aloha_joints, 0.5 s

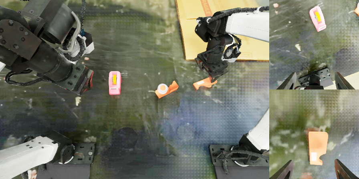R joints 16 114 84 -72 8 87, 315 -246 62, -15 -20 -97, -92 -32 21, 72. L joints -25 65 75 -86 0 0, 179 226 229, 22 -10 -97, -42 -91 0, 68. Camera -30 61 595, 45 1 -89, 1 -100 0
[-0.439, 1.138, 1.305, -1.499, -0.002, -0.006, 0.72, 0.275, 1.986, 1.471, -1.260, 0.147, 1.518, 0.76]

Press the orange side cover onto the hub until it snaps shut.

[-0.439, 1.138, 1.306, -1.499, -0.002, -0.006, 0.74, 0.275, 1.995, 1.470, -1.283, 0.165, 1.523, 0.77]
